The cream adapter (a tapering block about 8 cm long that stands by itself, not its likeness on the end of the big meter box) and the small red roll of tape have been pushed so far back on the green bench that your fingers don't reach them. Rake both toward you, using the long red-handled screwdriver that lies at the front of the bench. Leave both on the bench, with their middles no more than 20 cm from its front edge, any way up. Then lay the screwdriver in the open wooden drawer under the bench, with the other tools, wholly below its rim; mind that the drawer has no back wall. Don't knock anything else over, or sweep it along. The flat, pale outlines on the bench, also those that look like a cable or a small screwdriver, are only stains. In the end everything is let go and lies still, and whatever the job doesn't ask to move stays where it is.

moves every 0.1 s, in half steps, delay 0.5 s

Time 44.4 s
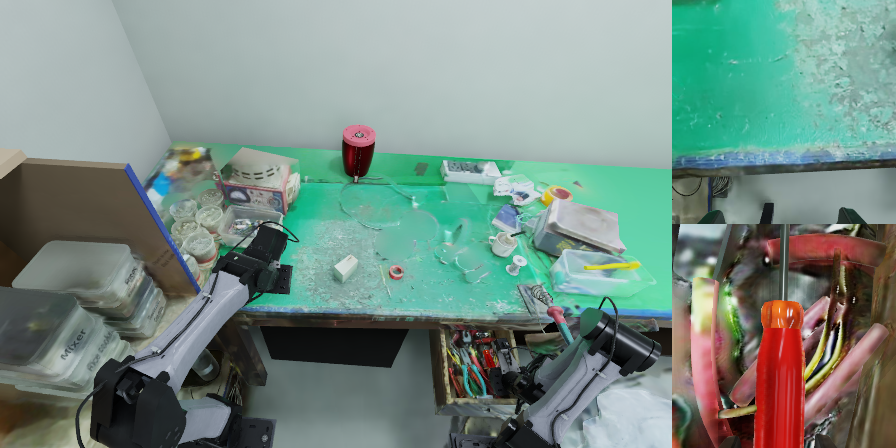C547 R634753328503585553599490511035 L468673358503587549600499494054

R475448473482502510525
R477444476482502510525
R475442475482502510514
R474438477481500512500
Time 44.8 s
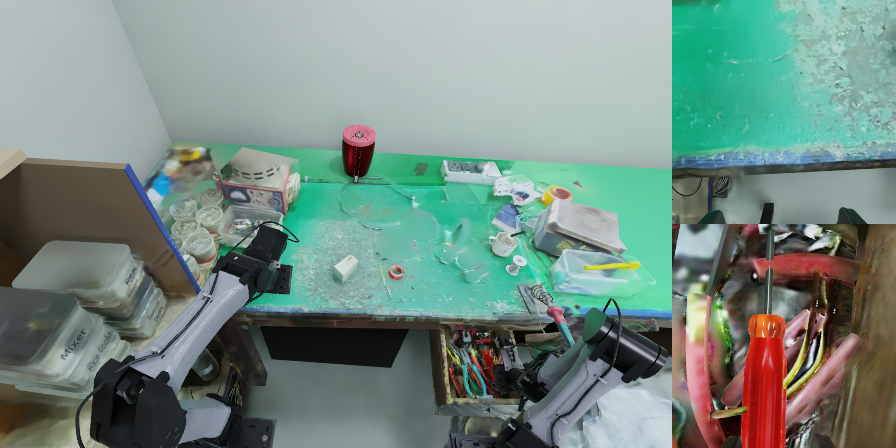C547 R635747329505585553599488510035 L468673358503587549600499494054

R477436484485500509500
R480436487489500507500
R478460486490500508500
R476480485491500511500
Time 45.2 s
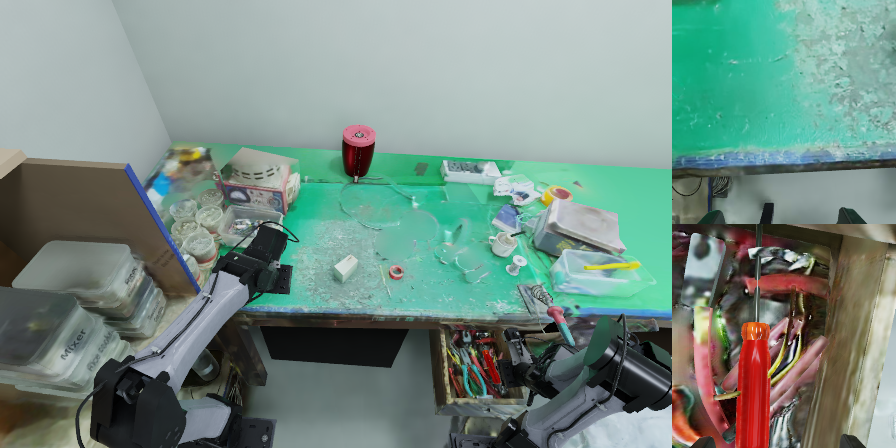C547 R636736329507586551599486510060 L468673358503587549600499494054

R480496487491502511500
R484496492493502507500
R489492498497502505500
R490490501
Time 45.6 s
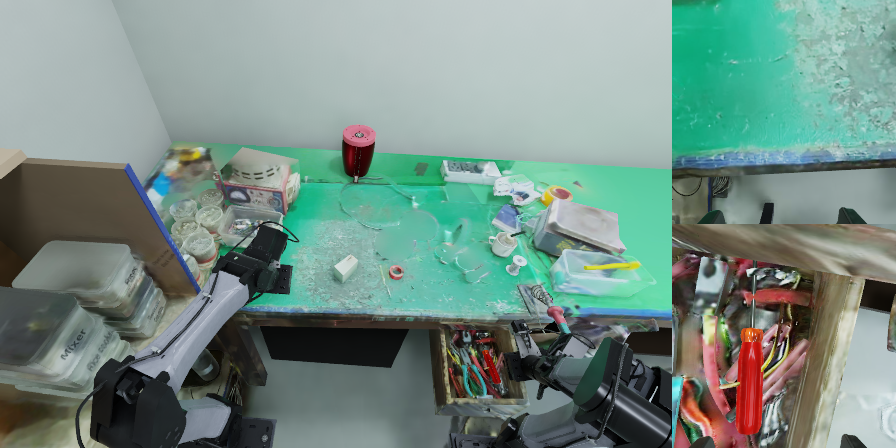C547 R637725329508586551598485511060 L468673358503587549600499494054

R492490502
R494490501
R499492502
hold
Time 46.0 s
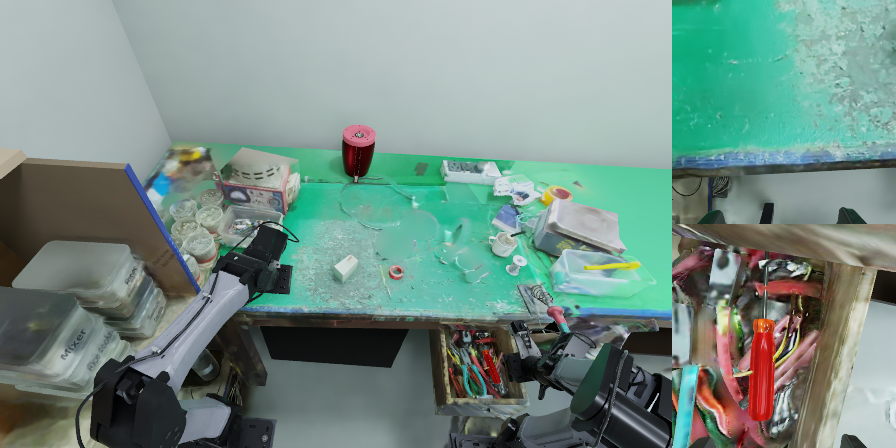C547 R635726327505588548599488511060 L468673358503587549600499494054

hold
hold
hold
hold
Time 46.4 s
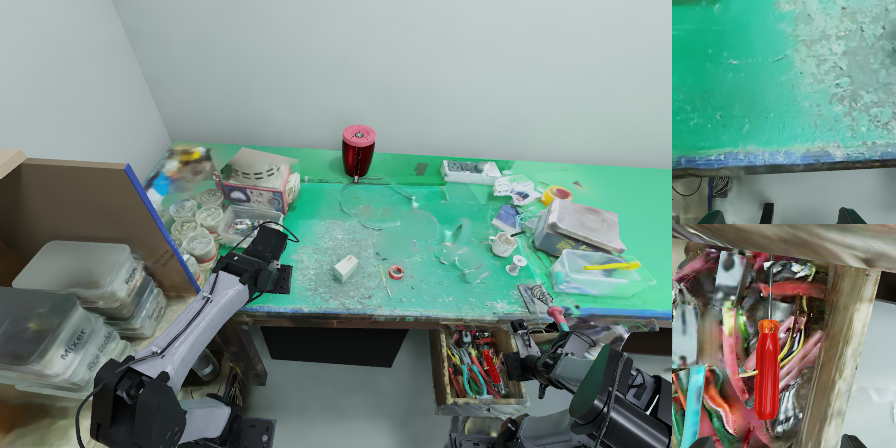C547 R634725328504588548599490511060 L468673358503587549600499494054

hold
hold
hold
hold
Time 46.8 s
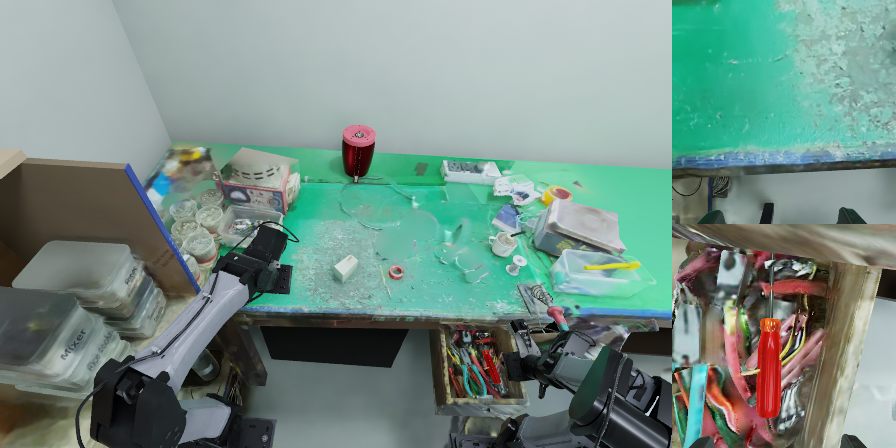C547 R634725327504588547599490510060 L468673358503587549600499494054

hold
hold
hold
hold
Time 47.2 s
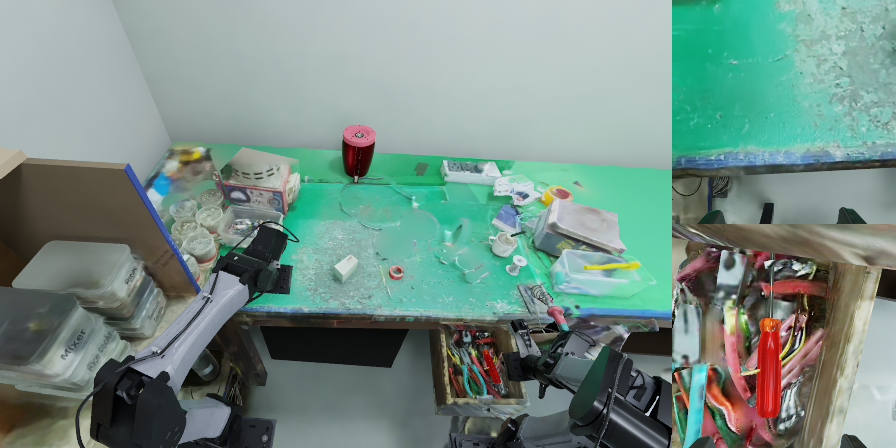C547 R634725327504588547599490510060 L468673358503587549600499494054

hold
hold
hold
hold
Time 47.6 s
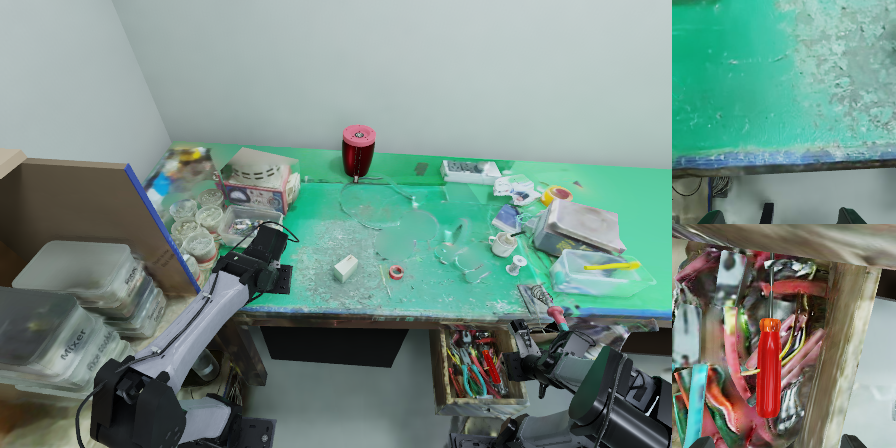C547 R634725327504588547599490510060 L468673358503587549600499494054

done
